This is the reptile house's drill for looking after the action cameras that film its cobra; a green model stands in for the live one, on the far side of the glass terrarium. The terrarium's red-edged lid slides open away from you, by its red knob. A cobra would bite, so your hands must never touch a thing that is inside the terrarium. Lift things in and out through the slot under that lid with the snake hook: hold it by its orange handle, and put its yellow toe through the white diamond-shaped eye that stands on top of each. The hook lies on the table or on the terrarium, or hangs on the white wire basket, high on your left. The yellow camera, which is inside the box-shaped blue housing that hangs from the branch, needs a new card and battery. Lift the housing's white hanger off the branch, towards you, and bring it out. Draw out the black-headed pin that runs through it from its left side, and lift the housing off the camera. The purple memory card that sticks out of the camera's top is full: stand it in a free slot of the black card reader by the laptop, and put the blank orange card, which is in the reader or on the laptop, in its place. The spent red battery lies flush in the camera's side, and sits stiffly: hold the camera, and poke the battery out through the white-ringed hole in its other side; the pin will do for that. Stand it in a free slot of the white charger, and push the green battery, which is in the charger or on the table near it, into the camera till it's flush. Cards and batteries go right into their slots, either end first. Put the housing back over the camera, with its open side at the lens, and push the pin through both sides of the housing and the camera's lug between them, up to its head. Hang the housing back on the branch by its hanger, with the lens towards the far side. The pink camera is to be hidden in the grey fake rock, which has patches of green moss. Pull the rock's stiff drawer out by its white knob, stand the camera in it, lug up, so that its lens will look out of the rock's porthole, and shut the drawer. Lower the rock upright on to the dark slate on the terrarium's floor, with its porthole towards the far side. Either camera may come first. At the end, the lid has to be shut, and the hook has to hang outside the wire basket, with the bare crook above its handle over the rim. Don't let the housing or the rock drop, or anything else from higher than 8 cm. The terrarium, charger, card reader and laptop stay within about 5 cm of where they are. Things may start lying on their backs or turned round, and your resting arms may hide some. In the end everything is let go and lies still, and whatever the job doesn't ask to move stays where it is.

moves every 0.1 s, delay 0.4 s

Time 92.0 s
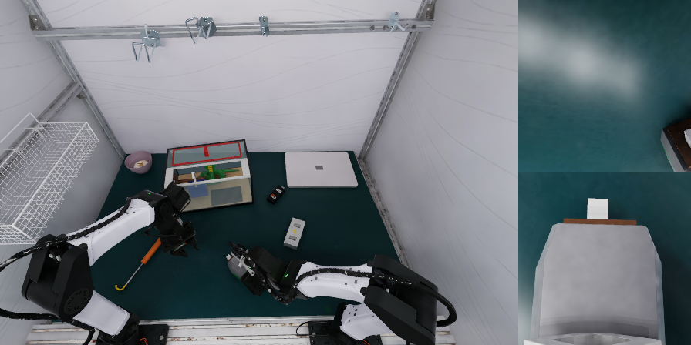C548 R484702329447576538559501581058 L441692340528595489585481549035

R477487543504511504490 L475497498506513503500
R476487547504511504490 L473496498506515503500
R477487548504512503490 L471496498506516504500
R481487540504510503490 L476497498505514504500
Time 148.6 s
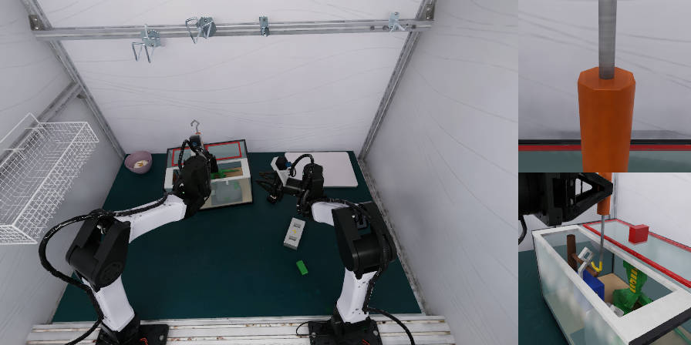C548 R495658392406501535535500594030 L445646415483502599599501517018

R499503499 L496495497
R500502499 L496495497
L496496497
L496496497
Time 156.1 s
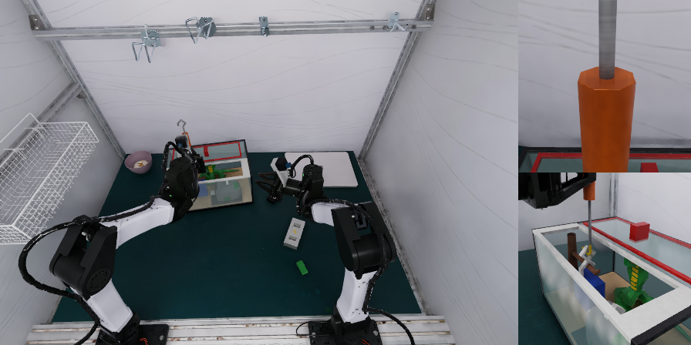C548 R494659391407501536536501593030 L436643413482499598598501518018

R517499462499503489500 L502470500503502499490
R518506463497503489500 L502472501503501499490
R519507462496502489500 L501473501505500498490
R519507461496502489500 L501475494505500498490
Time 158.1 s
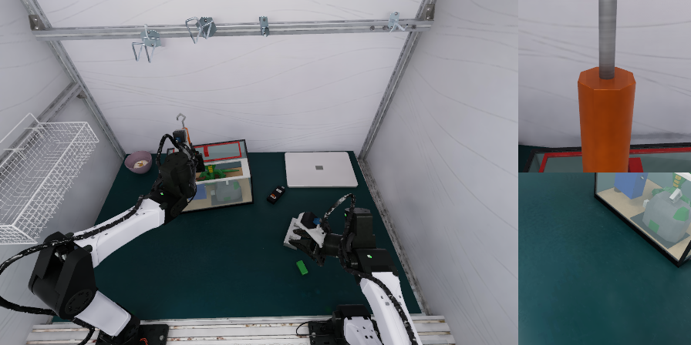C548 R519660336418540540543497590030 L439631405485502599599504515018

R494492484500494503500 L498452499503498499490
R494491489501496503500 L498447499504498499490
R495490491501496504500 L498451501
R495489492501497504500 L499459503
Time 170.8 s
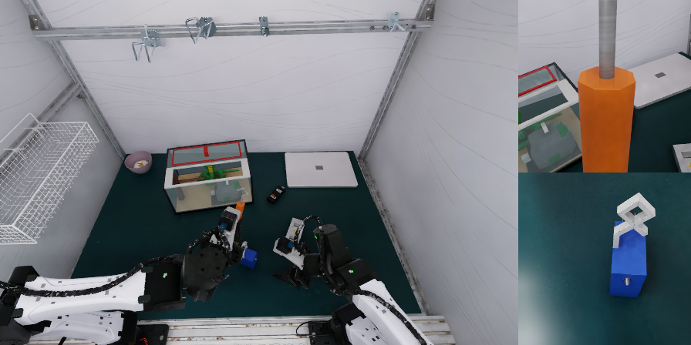C548 R506679325419554523530504595063 L481638339531515594592519467018

R493509517506507502500 L459521502485495513490
R498497516507506503500 L457522501483495513490
R499494514508505503500 L463519501485495510490
R501498510505504501500 L461521500483495509490
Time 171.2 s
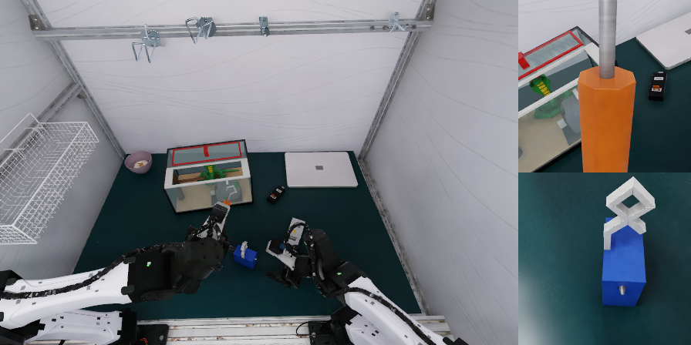C548 R502687328420554526533505594063 L469642341521531593591529470018

R502501508504503500500 L459524499481495509490
R502503506504503500500 L465519499484495507490
R502503506504503500500 L464520497482495506490
R502503506504503499500 L463523496480494505490
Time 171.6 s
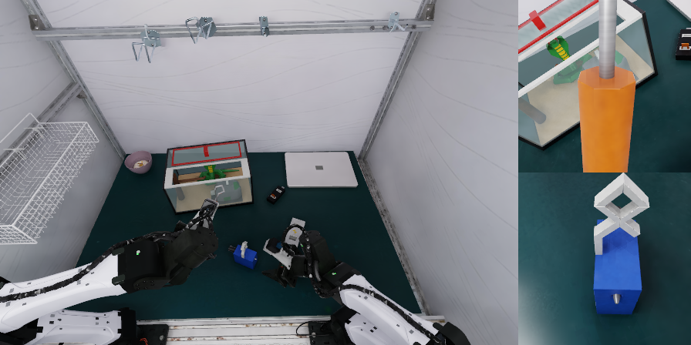C548 R500688330419552529536504593063 L459647343512545588589535471018

R503503506503503499500 L467519497483495504490
R503503506503503499500 L466522496482494503490
R503503505503503499500 L466524495480494502490
R503503505503503499500 L471520496483495502490
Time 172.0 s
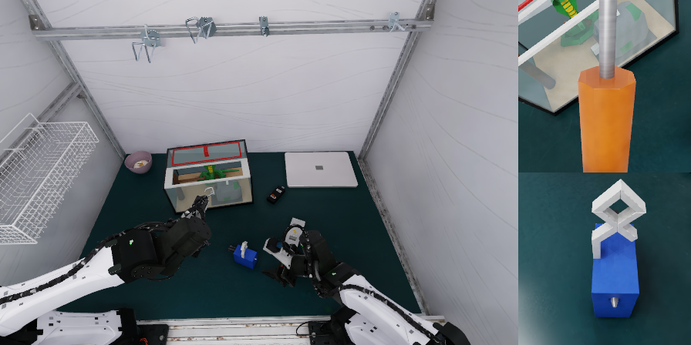C548 R500687330419551529536503593063 L449653344503559580589536471018

R503503505503503499500 L469522496482495501490
R503504505503503499500 L470526495480496500490
R503504506503503499500 L475523495483497500490
R502503505503503499500 L473527494481496500490
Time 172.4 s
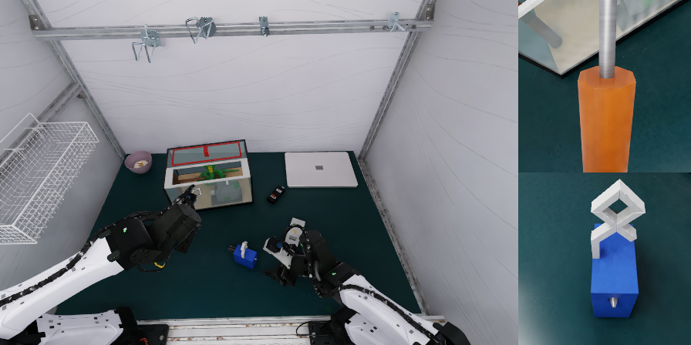C548 R500687330419551529536503593063 L438659345494572569591533474018

R502503504503502500500 L472532493478496499490
R502503504502502500500 L476529493481497500490
R501503503 L475532492480496499490
R501502503 L475534491479496497490
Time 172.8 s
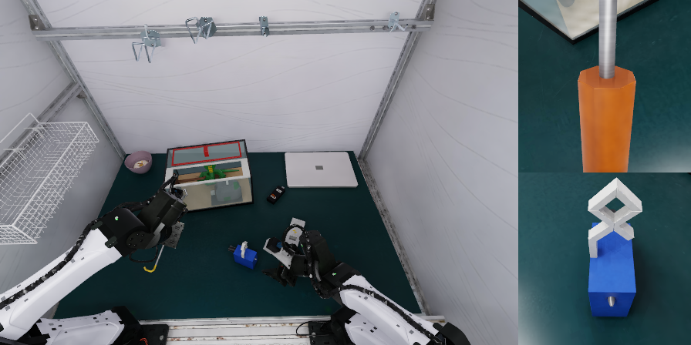C548 R500688331420551530537503593063 L429664346490581557594527478018

R501502503 L477531491481496497490
R501502504 L475535490480495496490
R501502503 L476536489480495494490
R501502504 L480532488482496494490
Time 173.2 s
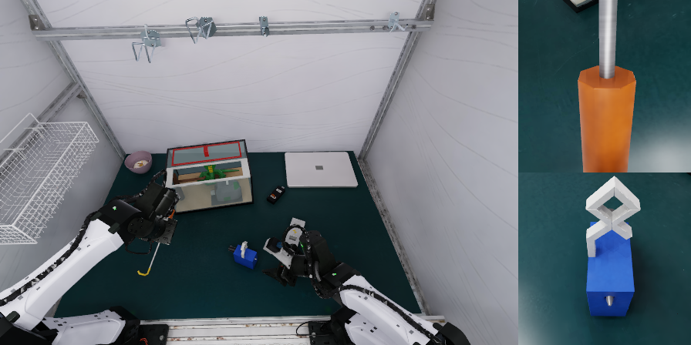C548 R500688331420552531537502593063 L422670348488589543596521482018

R501502504 L479535489482495494490
R501502503 L481536490483495492490
R501502503 L483535490484496492490
R501502503 L483539491485495492490
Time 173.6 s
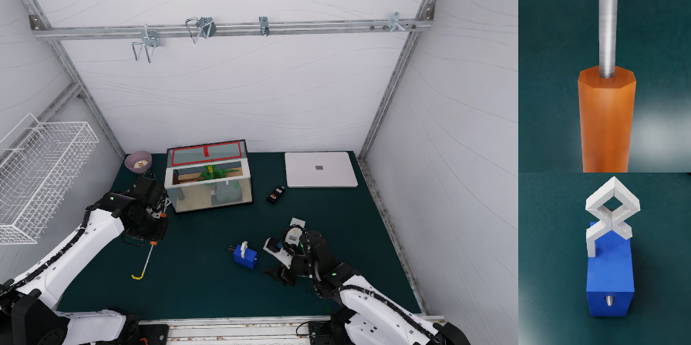C548 R500688331420551531537502593063 L414677349489595530598516488018

R501502503 L489539491487497492490
R501502503 L491537492489497493490
R501502503 L495535491492499494490
R501502502 L500529491495500496490
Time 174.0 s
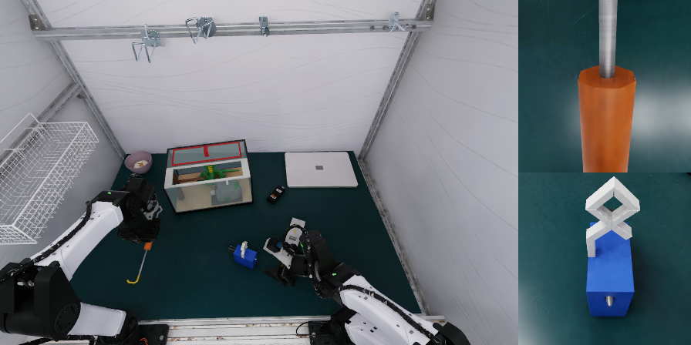C548 R500688331420551531537502593063 L405688349492599513600509497018

R501500502 L502526491496501497490
L502523491496501497490
L502518491496501497490
L501516489496501498490
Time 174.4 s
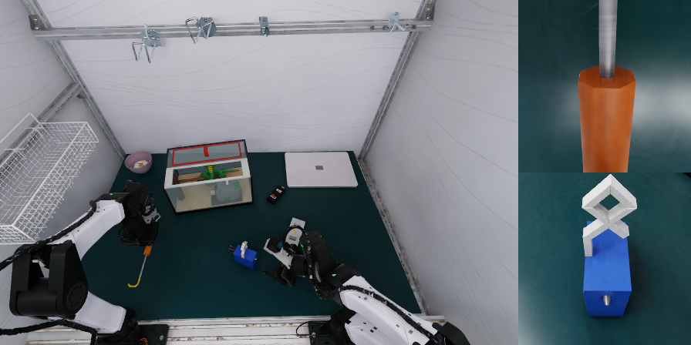C548 R501688331420551532538501593063 L401698349496600505600504501018

L501515489496501498490
L501517487495501498490
L501517487495501498490
L501517486495501498490
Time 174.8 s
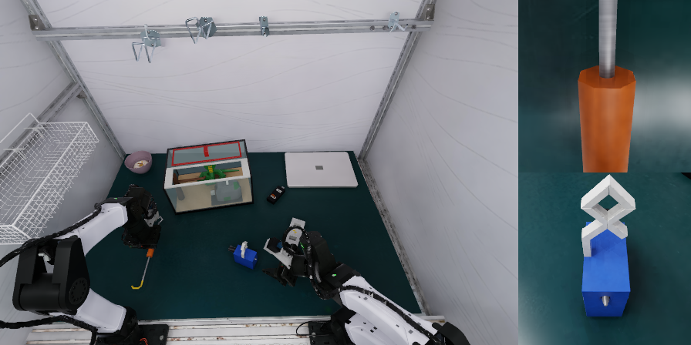C548 R501688331420551532538501592063 L402703349497600505600503501018

L501514487495501498490
L501511487495501498490
L501509487495501498490
L501508486494501498490
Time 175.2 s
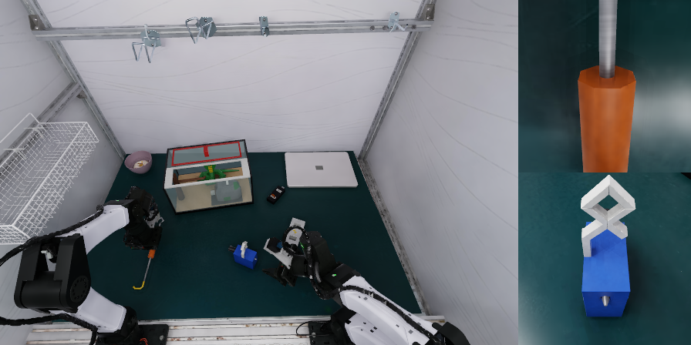C548 R501688331420551532538501592063 L402705350497600506600503501018

L501508485494501498490
L501508484494500498490
L501507484494500498490
L501507484494500498490
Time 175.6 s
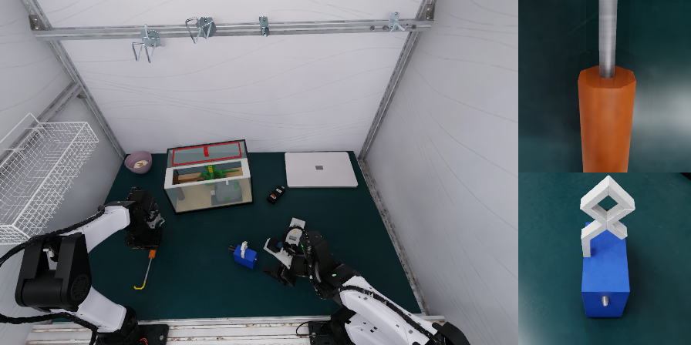C548 R501688331420551532538501592063 L402707350497600507600503501018

L501507484494500498490
L501507484494501498490
L501507484494501498490
L501506487495500498490
L500505489496500498490
L500505489496500499490
L500505489496500499490
L500505489496500499490
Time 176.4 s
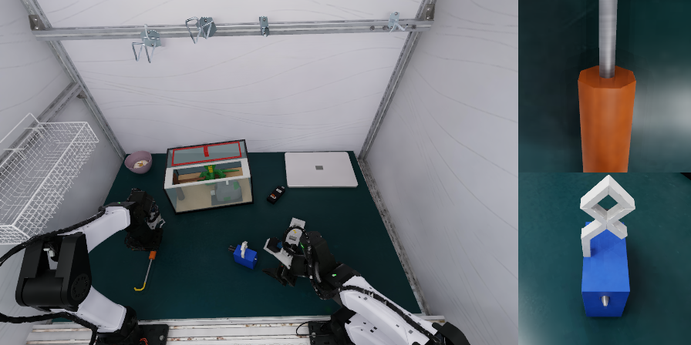C548 R501688331420551532538501592063 L402707349498600506600502500018

L500504489496501499490
L500504489496501499490
L500504489496501499490
L500504489496500499490
L500504489496500499490
L500503491496500499490
L500502493497500499490
L500502493497500499490
L500502493497500499490
L501502493497500499490
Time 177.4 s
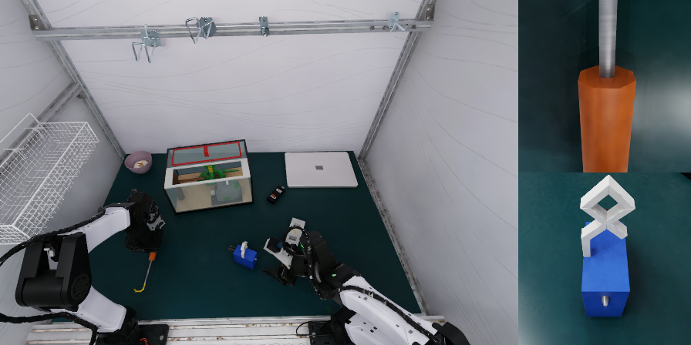C548 R501688331420551532538501592063 L402708349498600505600502500018

L501502493497500499490
L501502493497500499490
L500502493497500499490
L500502493497500499490
L500502494
L501502494
L501502495
L500502495
L500502495
L500502495
